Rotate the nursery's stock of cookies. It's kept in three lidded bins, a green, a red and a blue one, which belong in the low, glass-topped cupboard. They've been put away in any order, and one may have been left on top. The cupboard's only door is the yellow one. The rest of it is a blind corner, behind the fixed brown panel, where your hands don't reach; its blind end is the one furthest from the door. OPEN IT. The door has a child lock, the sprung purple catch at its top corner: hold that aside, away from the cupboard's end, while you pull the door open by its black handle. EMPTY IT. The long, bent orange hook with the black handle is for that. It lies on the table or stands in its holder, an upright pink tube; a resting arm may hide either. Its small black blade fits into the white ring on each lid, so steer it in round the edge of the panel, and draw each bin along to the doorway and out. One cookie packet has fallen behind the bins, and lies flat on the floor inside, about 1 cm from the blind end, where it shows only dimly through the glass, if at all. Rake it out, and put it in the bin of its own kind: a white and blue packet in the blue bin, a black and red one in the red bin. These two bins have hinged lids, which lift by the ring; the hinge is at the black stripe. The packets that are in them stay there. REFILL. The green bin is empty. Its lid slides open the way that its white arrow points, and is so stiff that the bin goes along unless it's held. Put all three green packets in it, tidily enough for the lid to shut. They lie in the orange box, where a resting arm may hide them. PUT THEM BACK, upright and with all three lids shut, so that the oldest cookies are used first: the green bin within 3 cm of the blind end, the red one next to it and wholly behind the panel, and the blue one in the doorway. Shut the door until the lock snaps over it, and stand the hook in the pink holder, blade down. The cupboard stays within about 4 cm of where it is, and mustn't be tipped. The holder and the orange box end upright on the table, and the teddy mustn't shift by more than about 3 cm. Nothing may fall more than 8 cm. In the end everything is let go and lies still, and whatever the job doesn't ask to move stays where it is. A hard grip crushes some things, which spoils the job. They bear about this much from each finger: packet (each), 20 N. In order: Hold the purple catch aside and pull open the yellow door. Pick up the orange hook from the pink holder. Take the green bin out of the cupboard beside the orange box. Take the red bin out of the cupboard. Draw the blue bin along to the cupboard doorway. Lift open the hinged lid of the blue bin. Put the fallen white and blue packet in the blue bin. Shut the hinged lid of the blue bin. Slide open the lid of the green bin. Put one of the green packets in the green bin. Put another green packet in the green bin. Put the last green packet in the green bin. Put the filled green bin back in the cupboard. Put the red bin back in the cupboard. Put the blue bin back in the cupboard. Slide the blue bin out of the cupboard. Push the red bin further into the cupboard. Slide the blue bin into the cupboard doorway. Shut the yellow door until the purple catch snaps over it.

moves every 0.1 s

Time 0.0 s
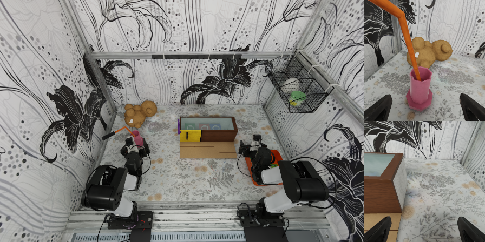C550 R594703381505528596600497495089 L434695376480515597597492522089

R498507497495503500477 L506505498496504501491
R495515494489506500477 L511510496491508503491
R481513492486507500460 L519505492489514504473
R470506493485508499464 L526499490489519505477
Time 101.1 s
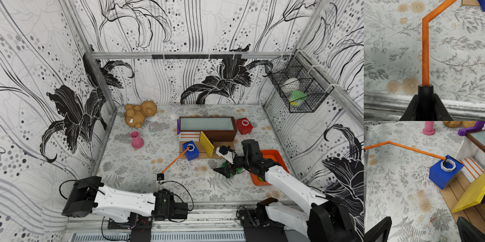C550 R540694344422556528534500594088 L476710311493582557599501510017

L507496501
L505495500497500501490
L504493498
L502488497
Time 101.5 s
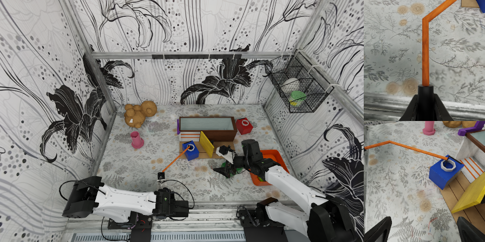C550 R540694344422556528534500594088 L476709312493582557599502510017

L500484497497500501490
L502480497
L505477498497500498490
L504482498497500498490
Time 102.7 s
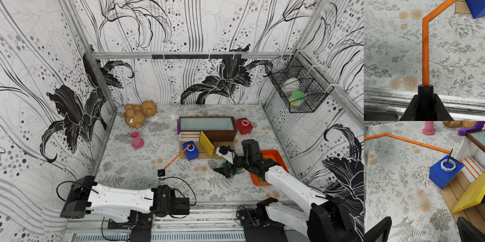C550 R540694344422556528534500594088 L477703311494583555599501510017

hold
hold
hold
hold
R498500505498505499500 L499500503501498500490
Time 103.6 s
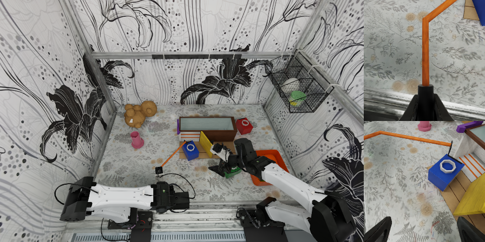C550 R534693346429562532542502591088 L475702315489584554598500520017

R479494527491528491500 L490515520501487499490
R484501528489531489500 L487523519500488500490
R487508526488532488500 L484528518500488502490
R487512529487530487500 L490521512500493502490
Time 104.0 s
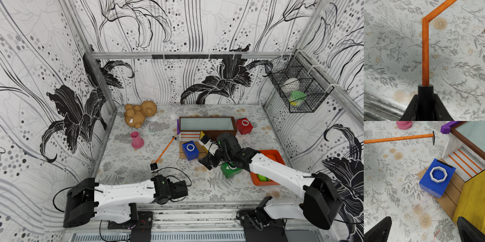C550 R525691352442571540560504580088 L470707321481584551594501534017

R486514531488529487500 L498513506
R486516534488527488500 L502508502
R486517533489525489500 L501507501
R493515523491520491500 L499507500
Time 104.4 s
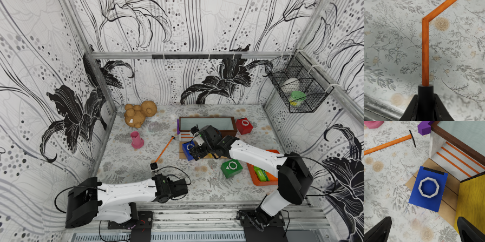C550 R516695365462582543579505562088 L470709322480584551593501536017

R495516519493518492500 L498505500
R496516514493516493500 L499503500
R494517515494515493500
R497515510495511494500
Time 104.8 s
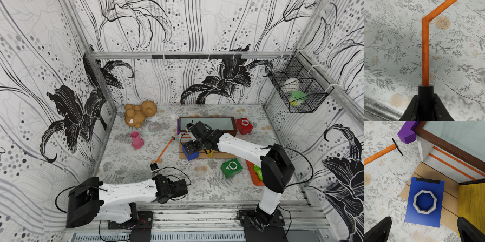C550 R512699371472586542586504550088 L469710322479584551593501536017

R499514506496510494500
R500513504496508495500
R498512505497507496500
R499513504497506496500
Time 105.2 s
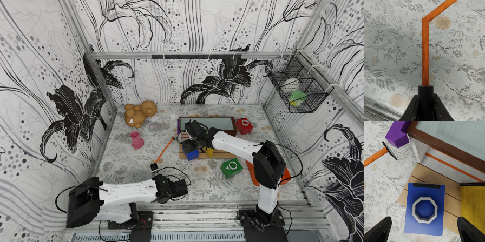C550 R511702374476588541590503544088 L469710322479584551593501536017

R500512503498506495500
R499511503498506496500
R499510503498505496500
R500510502498505496500
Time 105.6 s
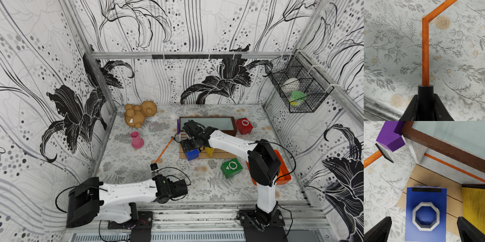C550 R509704375479589540591503541088 L469710322479584551593501536017

R502509501499504496500
R503507499499503496500
R503506498499502496500
R502505498499502497500
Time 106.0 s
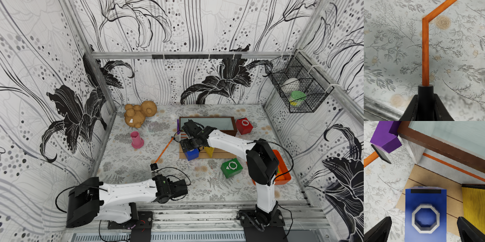C550 R509704376480590540592503539088 L469710322479584551593501536017

R502506499500502497500
R503506498500502497500
R502505499500501497500
R502504499
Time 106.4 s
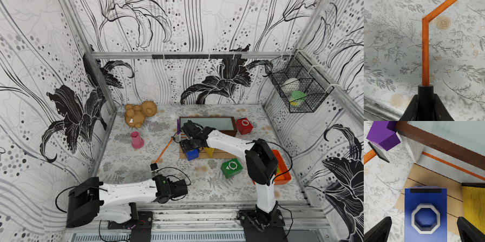C550 R510705375483590540592501538088 L469710322479584551593501536017

R502503500
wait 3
R500503500
R499507500
R499517501
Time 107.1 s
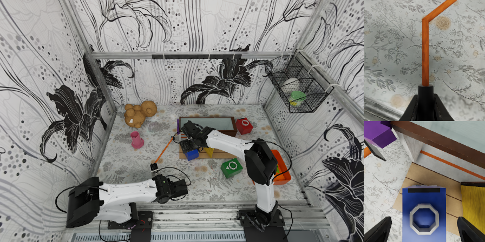C550 R510706375484590541593500538088 L469710322479583551593501536017

R499528501500498500500
R500533500
R500531500
R499520502
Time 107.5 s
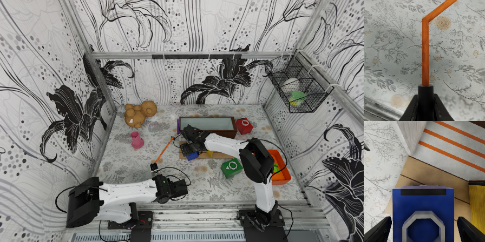C550 R510715375485591539593499538088 L469710322479583551593502536017

R498512502
R498507502
R499506501
R501506500500498500470
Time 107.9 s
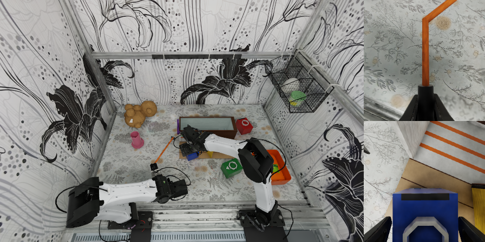C550 R509715376483590541593500538081 L469710322479583551593502536017

R501506499499498500470
R502506499499498500484
R502507498499498500491
R502506498499499500491
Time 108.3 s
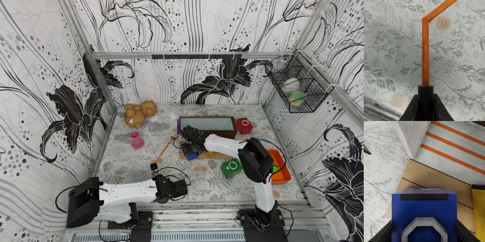C550 R509715376483590541592500539068 L469710322479583551593502536016

R501506497499499500491
R502499497
R502492497
R506480490498503500490
R509468483498507501490
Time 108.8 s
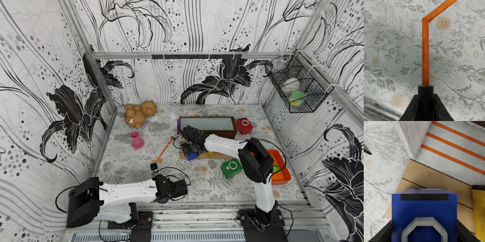C550 R510715375483590541592500538068 L469710322479583551593502536016

R515463472498514502490 L501500501500503500490
R518459463499519504490 L502500502500507500490
R516463469501518504490 L503500502500508500490
R519465470501520504490 L505499504500509498490
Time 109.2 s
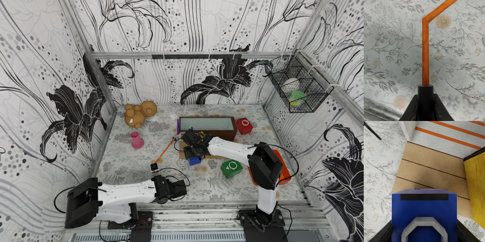C550 R513709365488591539596502527068 L468711322480584551595504531016

R522468472502523504490 L507498505501509498490
R522472474502521503490 L506499505501508497490
R525469472502522502490 L507499504501509497490
R527467473502523502490 L506499505501509497490
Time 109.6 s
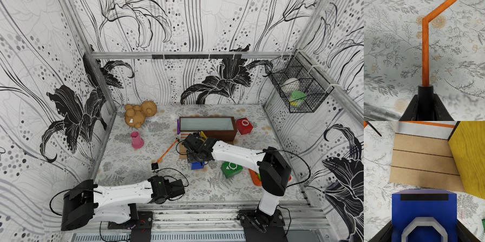C550 R518704356494592539599503510068 L468711322483584552597504524016

R527470475502521501490 L507498504501509497490
R532470474501522499490 L507498505501509497490
R537470474501523497490 L508498505500509497490
R535473477501521497490 L508499504500508497490
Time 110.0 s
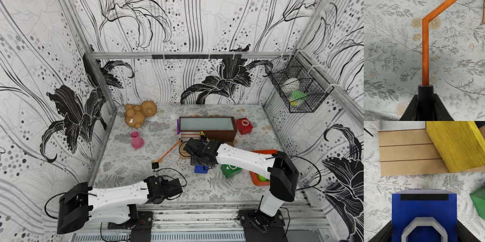C550 R524699348502592538600502492068 L468710323487583554598504517016

R541471480502521495490 L509499504500508497490
R545470482503522493490 L509499503500509496490
R541472486503519493490 L509499503500508496490
R545472492504520492490 L512499505500508495490
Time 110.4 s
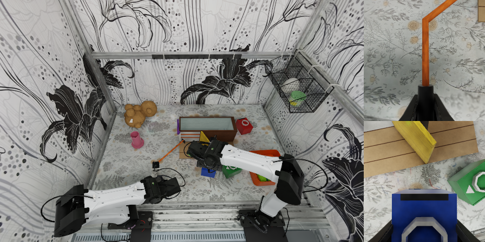C550 R534696343514592535597495474068 L468710324490583555599505510016

R549472499505522492490 L514499507500508495490
R542473502505518494490 L514500506499506494490
R544475511506519494490 L519499509499505494490
R545478518507521495490 L523499513499504493490
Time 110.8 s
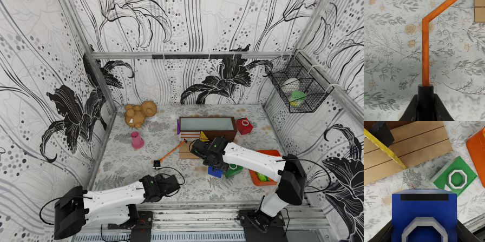C550 R544694343526591532590489458068 L468711326491583556600506507016

R538480517507518496490 L522498512499503494490
R536483522507518496490 L525496515500503493490
R533487526507519497490 L528492517501504492490
R529489524506516498490 L527491516501504491490
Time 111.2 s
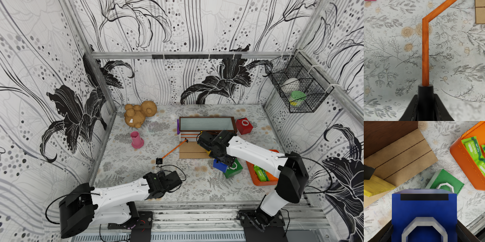C550 R554693350533590529581490442068 L470712330490583555599508506016

R528494530506518498490 L526492517501504491490
R525497533506518499490 L525492518500505492490
R521496531506516500490 L523492517500504492490
R521497534507517501490 L524491518501505492490
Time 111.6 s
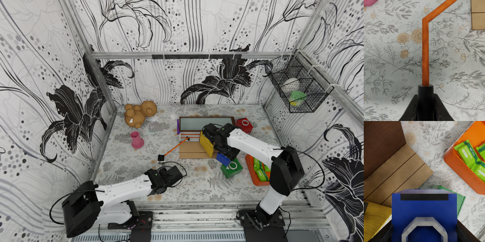C550 R560696359537590525570491429068 L472712334491584554600508505016

R520497535507518502490 L525490519501505492490
R517496532507517502490 L524491518501505492490
R517499534506518503490 L525490519502506492490
R517500534505518503490 L524490520502506492490
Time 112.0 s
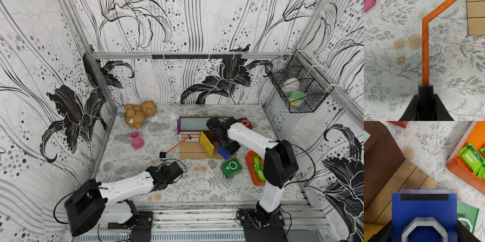C550 R565699370538590522557495418068 L473712337492584554600508503016

R514498529505516503490 L523490519502506492490
R512508520504512502490 L523489521502506491490
R507517511503509502490 L524488522502507491490
R505527506502506501490 L524488525502508492490
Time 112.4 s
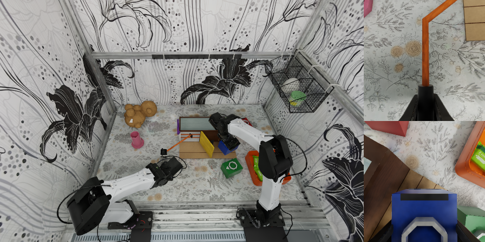C550 R567704377538590520548500412068 L474712341493584553600508500016

R504534502501504500490 L525487526502508492490
R505525501501503500490 L524488521502507492490
R504518503502503500490 L524487521503508491490
R503513505503503500490 L524487521503508491490
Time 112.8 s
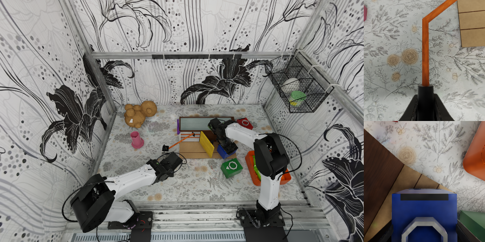C550 R567714377537591519547499412068 L475711346495585553600508496016

R504511503502503499490 L523488521503507491490
R506508501501503499490 L524487522503508492490
R506506500501503499490 L524486522504508491490
R506506500500503499490 L524485522504508491490
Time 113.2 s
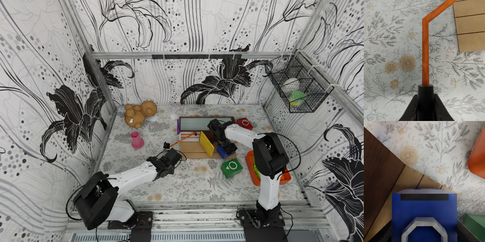C550 R567715377538590521547500412068 L476711349497585552599508492016

R505506499500503499490 L523486519504507491490
R505506498500503500490 L523486518504506492490
R505506498499503500490 L522486518504506492490
R504506498499503500490 L522486520504506491490
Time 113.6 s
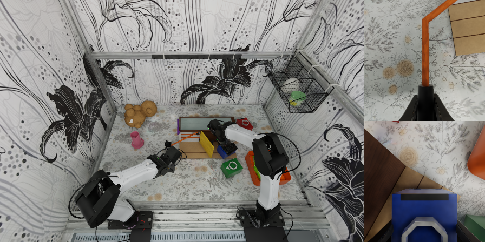C550 R567715377538590521547501412068 L477711351499586552599508488016

R504506498499503500490 L522485521504506491490
R504506498499503500490 L522486519504506491490
R504506498499503500490 L521486516504505491490
R504506498499503500490 L520487513505504491490
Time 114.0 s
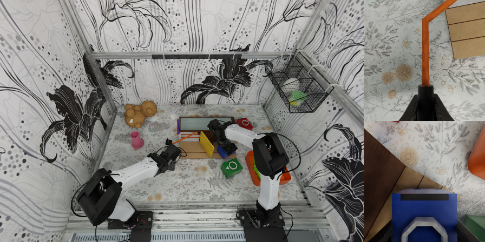C550 R567715377538590521547501412068 L478710353500586551599508486016

R504506497499503500490 L519487512505504491490
R504506497499503500490 L519487512505503491490
R504506497499503500490 L518487512504503492490
R504506497499503500490 L516488511504502493490
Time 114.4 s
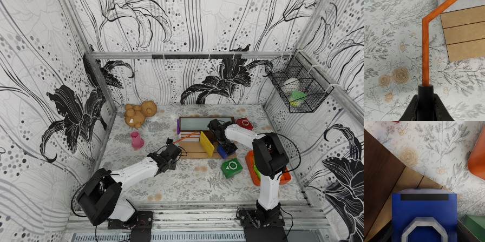C550 R567715377538590521547501412068 L480709355505585553599504485016

R504506497499503500490 L512490509503502494490
R504506497499503500490 L506496504502501497490
R504506497499503500490
R504505497499503500490
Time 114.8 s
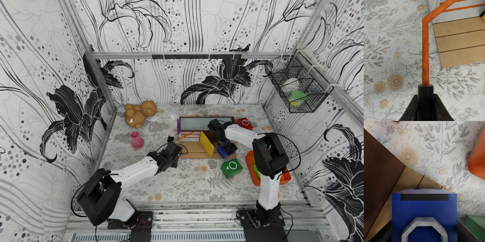C550 R567715377538590521547501412068 L483707357509583555599501483017

R504506497499503500490
R504506497499503500490
R504506497499503500490
R504506497499503500490
R504506497499503500490
R504506497499503500490
R504506497499503500490
R504505497499503500490
R504506497499503500521 L501501504500502500490
R504506497499503500521 L503500509500505500490
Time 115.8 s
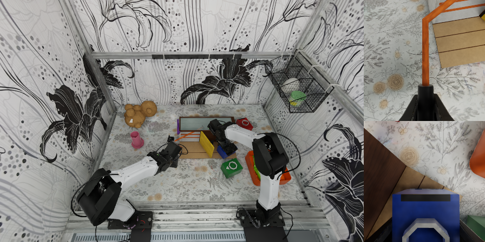C550 R568717378538590521546501411080 L483707357509583555598501483017

R504503497499502500515 L506500513500507500490
R502496499 L508499516500509500490
R501485500 L512496519501510499490
R501477500 L515494520501511498490
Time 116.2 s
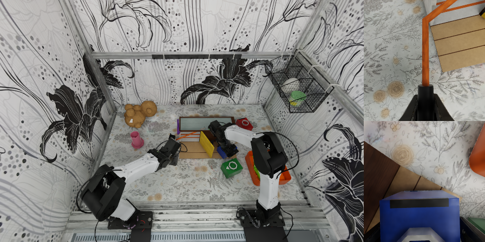C550 R568719377538590519545500410088 L483708361511584553597502476017

R501463500 L517495519501511498490
R500449501 L519495518501511498490
R501443500 L518496516501510498490
R500449493504493499500 L518496518501510498490
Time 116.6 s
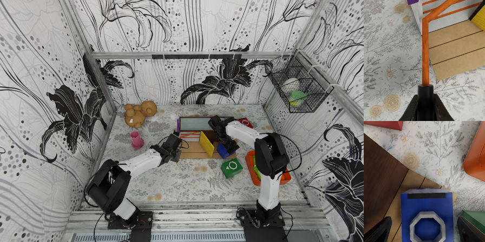C550 R567709379538590521545502410088 L488708365516584552594502467017

R500460487505486498500 L518496520501511498490
R498470483506479497500 L517496521501511498490
R495476485508475496500 L516496521501511498490
R491478491511472496500 L514497521501511498490
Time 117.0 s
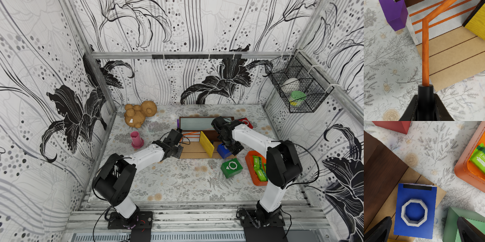C550 R568702372534590529558504418088 L491708371520584550591503459017

R490478496513471497500 L514497521501511498490
R490477498514471497500 L521498524501511498490
R488475500515471498500 L529499528501512498490
R487476500515471498500 L525499521501509498490
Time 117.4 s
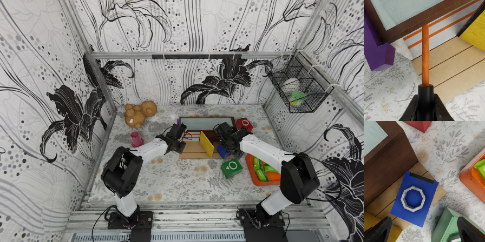C550 R567700368525586544577510437088 L496708379524584549587503451017

R486476499515471498500 L515499511500506498490
R485477499514470499500 L507499502500504498490
R483478498514470499500 L506498501500503498490
R482479497513469500500 L505498502500502498490
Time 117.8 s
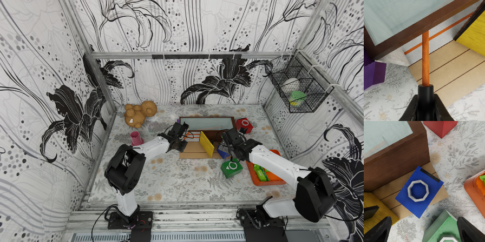C550 R565697365513581557590514459088 L498708380526584548586503448017

R481479497513469501500 L505498502
R479479497513468501500 L504498502
R479480497513468502500 L503499502
R479481496513468502500 L502500502
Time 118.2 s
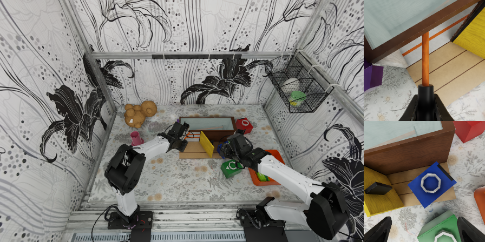C550 R562695361495577563598517487088 L499708380528584547585502447017

R480481496513469502500
R479481495514469502500
R478481495514469502500
R478482494514468502500
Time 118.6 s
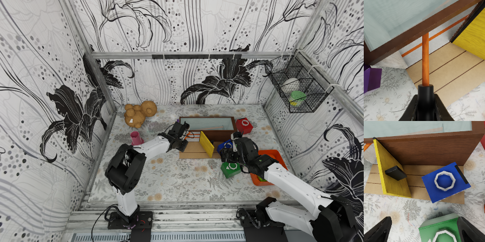C550 R558694358477573564597519513088 L499708380528584547585501447017

R477482494515468502500
R477483492515468502500
R476483491515468503500
R476483491516468503500
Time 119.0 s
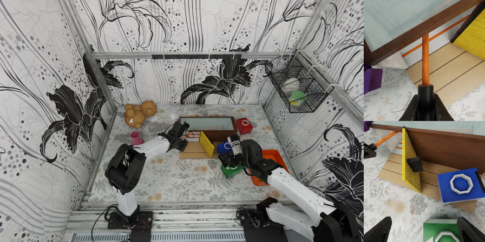C550 R555695355460569560590519539088 L499708380528583547585501447017

R475484491516467502500
R475485489517467502500
R475485489517467502500
R475486487517467502500
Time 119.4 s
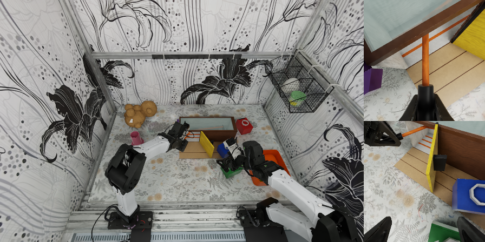C550 R550695351444565551576516563088 L499708380528583547585501447017

R475486487517467502500
R477489487516469501500
R479491489514472501500
R482491490513476501500
